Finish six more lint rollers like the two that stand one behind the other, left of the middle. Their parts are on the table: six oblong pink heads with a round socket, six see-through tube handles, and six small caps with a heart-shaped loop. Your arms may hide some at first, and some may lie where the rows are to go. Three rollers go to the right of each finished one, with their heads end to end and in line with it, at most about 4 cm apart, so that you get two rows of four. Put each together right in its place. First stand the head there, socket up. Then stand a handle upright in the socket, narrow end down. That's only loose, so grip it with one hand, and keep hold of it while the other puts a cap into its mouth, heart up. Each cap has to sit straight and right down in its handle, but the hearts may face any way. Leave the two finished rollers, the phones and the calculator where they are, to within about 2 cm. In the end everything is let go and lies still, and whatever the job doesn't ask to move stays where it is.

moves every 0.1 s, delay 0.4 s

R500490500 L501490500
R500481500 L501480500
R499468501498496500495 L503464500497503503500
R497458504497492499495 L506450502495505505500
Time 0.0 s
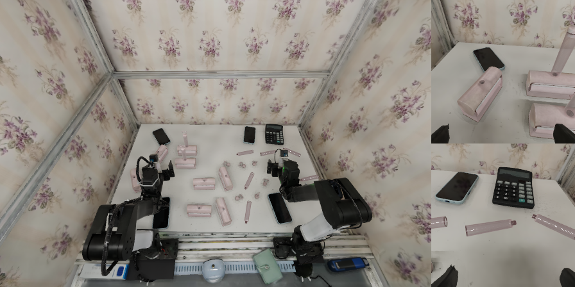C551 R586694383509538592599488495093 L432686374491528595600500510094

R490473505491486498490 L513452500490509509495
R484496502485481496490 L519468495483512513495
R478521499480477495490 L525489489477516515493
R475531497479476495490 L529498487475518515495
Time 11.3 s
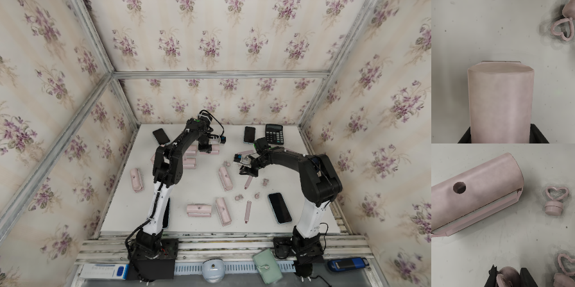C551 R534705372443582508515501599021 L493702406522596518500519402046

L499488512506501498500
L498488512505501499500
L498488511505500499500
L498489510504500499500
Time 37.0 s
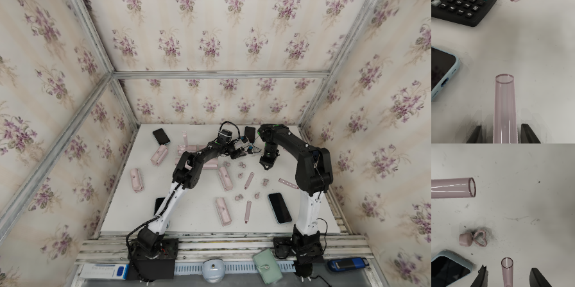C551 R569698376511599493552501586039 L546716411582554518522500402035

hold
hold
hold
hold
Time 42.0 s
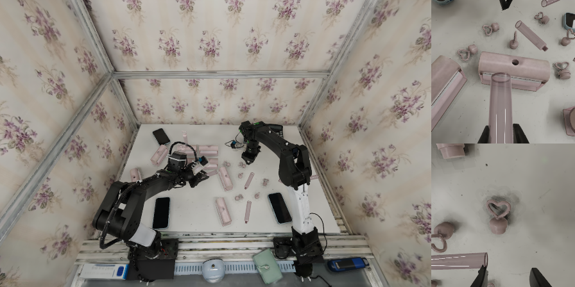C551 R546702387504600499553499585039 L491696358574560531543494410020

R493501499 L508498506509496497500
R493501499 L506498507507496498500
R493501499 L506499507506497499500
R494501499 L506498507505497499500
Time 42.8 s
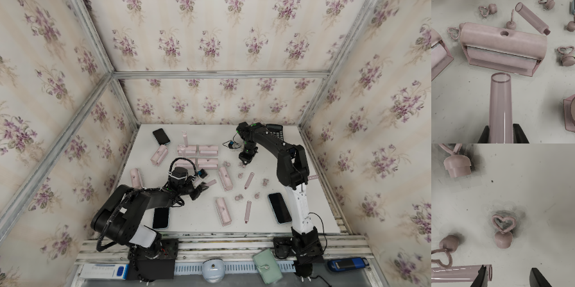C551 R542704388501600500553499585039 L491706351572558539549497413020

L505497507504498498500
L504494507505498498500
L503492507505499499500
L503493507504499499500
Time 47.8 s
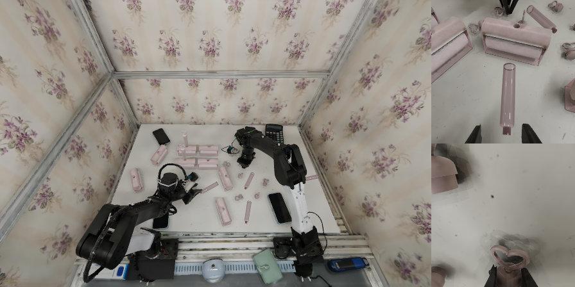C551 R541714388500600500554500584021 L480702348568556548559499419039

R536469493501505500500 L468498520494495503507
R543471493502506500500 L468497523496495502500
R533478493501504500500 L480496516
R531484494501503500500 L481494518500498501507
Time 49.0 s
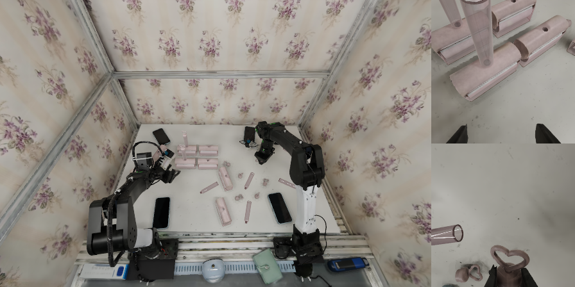C551 R565703386501600496565502576021 L450693369548566558579496439062

R528494497504502500500 L473497524499495503500
R532496496504503500500 L466498530499492503500
R525494498504502500500 L474498523499494503500
R524495499504502500500 L473500523499493503500
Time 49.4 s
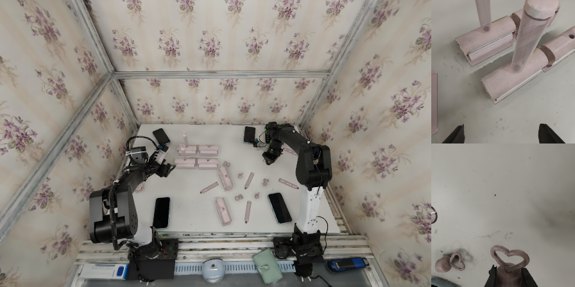C551 R575703386501600496569503572021 L442692376544567560583496444066

R522495499504502499500 L471503525498493503500
R523496497503502499500 L466504529498491503500
R517494497503501499500 L473503521498493503500
R516493498503501499500 L478506517498493503500
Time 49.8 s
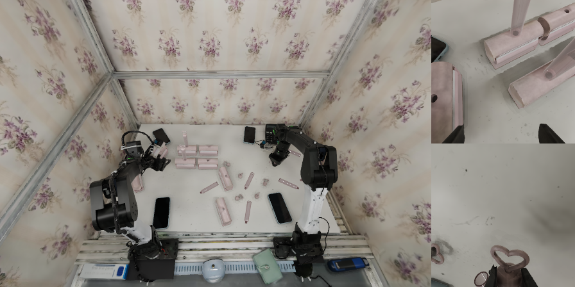C551 R584706385500600496573502569021 L434692384539568562586497449066

R513494498503500499500 L481508516498494502500
R512494497503500499500 L480509517498494502500
R512495497 L481508516499494501500
R510493497 L484504513500494502500
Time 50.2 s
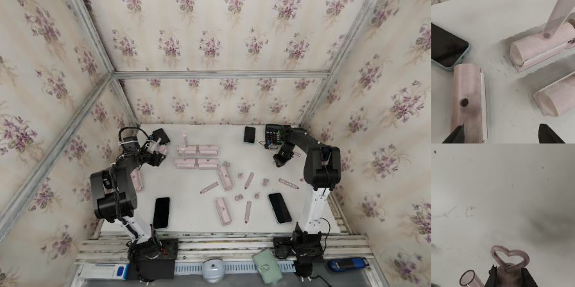C551 R589708385500600497575502566021 L427693391534570563589498454066

R506492498503499499500 L487502513501495501500
R504491498 L488502513502495502500
R503491497 L488502513502495502500
R503490497 L488503512502495502500
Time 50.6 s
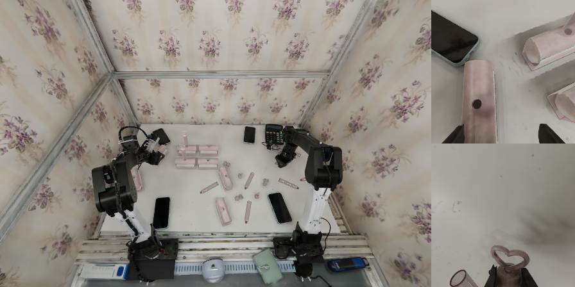C551 R592709385500600497576502565021 L423697394531572562591498458066

R503490497 L489503512502496501500
R502490498 L489503512501496501500
R502493499 L490501511502496501500
R501497498 L490498510502497501500
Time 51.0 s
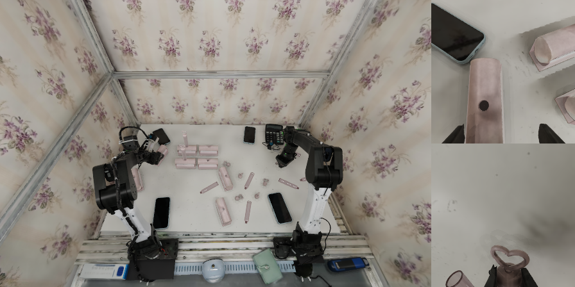C551 R593709385500600498575501566021 L421699396529573562592498460066

R501501498 L491496509502497501500
R500502498 L492496508502498501500
L492496507502498501500
L493497507502498501500
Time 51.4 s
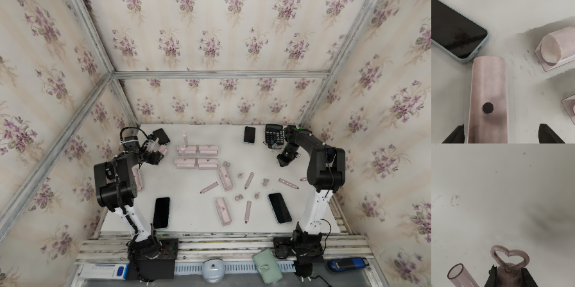C551 R593706385501600500575499566021 L421702397528573562592497462066

L494497506
L496498504
L498499502
hold
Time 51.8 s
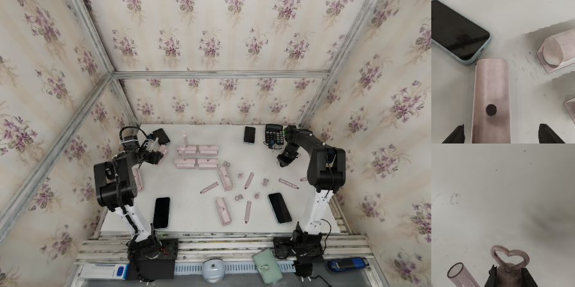C551 R594706384501600500575499566021 L420701397527573563593498462066

hold
hold
hold
R499509499 L503505505
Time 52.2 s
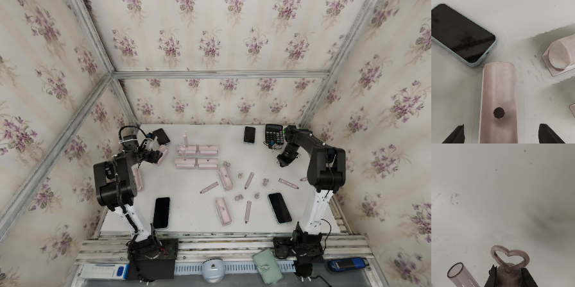C551 R594706384501600500575499566021 L419701399526572564593499464066

R498516498499500501500 L506509511
R498522499 L509515517
R498524503 L510518520
R498523506 L513516520
R498522507 L512514518
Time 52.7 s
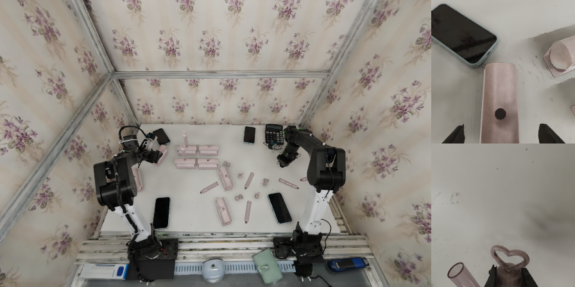C551 R593707383501600499575500566021 L418701399525572564593499464066

R498518506 L509508515
R498514505 L507505512
R498511505500500501515 L507502508502500501495
R498510504499500501515 L507501505501501500495
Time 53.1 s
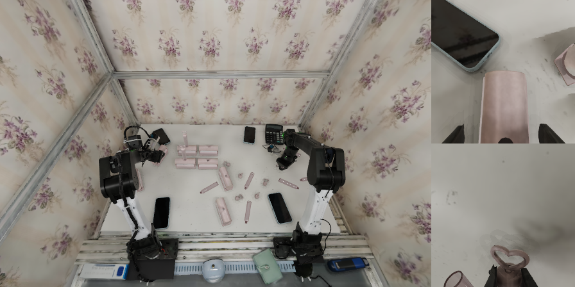C551 R593711382501600499575500566021 L420708404525573563594498465066

R497510503499500501510 L507501502500501500490
R497508503 L507502501500501500490
R497488504 L507502500500501500490
R497469504 L507502500500501500490
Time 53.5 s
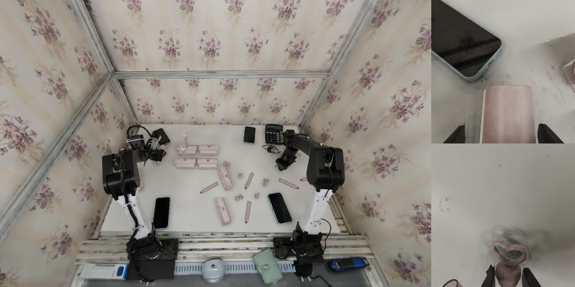C551 R593713383501600500575499566030 L420710408524572565594499466063

R498467503 L506502499499501500490
R495458500503501502500 L503502498499501500490
R492451495503503503500 L501502498499501500490
R492455495504503503500 L501502498499501499495
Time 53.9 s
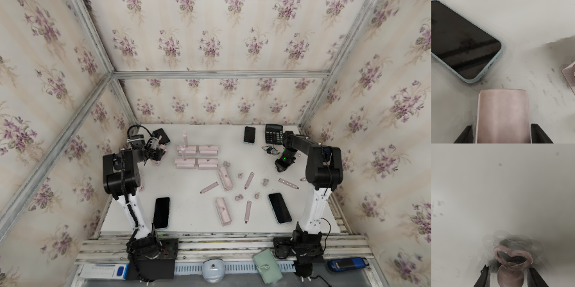C551 R593715383501600498575501566034 L421710408524572565594500466049

R480457496507505504509 L501488497499501499495
R467465491508506505509 L501474497499500499495
R460472488508506505505 L501465497499501499505
R454478487508507506507 L503453496501504500500
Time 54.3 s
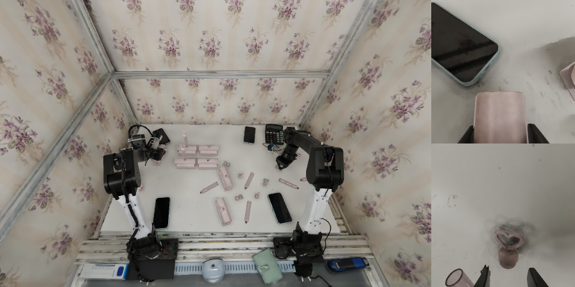C551 R593708384500600498575501566034 L421709409524572565594500465046

R454481490509508506507 L505442496503507501500
R456484493509509506500 L506439496505509502500
R455483494510510506508 L510437493505510502500
R455482495511510506507 L514439489504511501500
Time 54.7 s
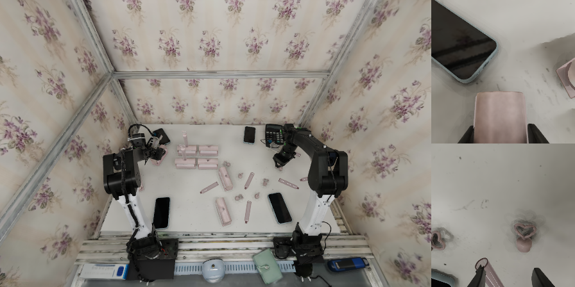C551 R585700381498600504577499563044 L422708408525574562594497465046

R457482495512510506500 L516441487503511501500
R457481495512510507507 L519440486503512500500
R457481496512511507507 L522439485503512500500
R458481497512511507505 L524441484503512500500
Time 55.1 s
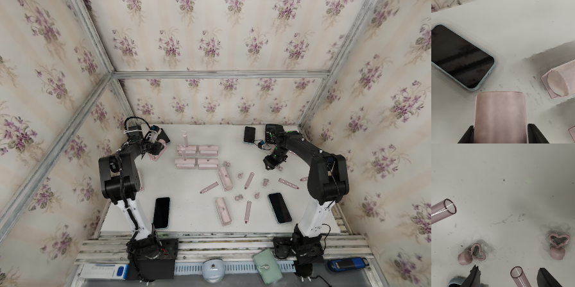C551 R572698377495600508581499559054 L423695408527574562592500460046

R457481497512511506505 L527442484503512500500
R457480497513511506505 L529442483503512500500
R459479498513511506500 L529444483503512500500
R459480498513511506500 L532446484503513500500
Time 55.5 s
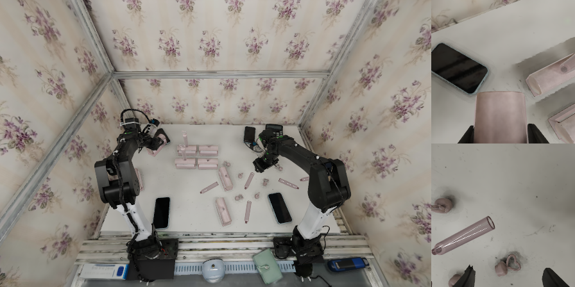C551 R558696373491598516584499554062 L426682406531574560588501453046

R459481499513512507500 L535447484503514500500
R460483499513512507500 L537450485503514500500
R461486499513512507500 L541456487503514500500
R463488500513512507500 L543463489502514500500
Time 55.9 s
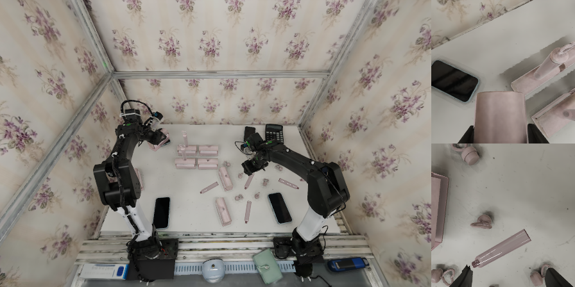C551 R544694370488597522587499550067 L433670405535574558584502446046

R463491500513511507500 L545468492500515500500
R475492503511510505500 L532479493500511499500
R478497505510509505500 L532489496499511500500
R481502506510509504500 L534497496498511500500
